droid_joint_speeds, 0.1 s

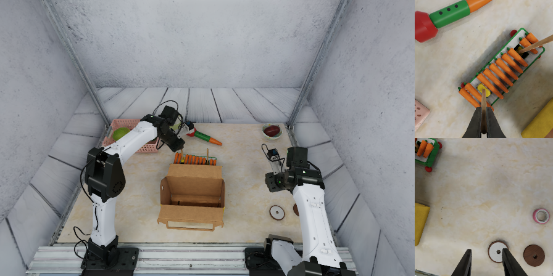R joints -10 58 55 -60 -12 -22, 238 -311 190, 47 12 -87, 25 -97 0, 35. L joints -25 120 109 -56 10 25, 437 67 154, 27 -32 -91, -79 -62 -1, 7. Camera -145 -56 875, 66 0 -75, 0 -100 1

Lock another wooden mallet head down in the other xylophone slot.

[0.00, 0.00, 0.00, 0.00, 0.00, 0.00, 0.62, 0.00, 0.00, 0.13, -0.13, 0.00, 0.00, 1.00]
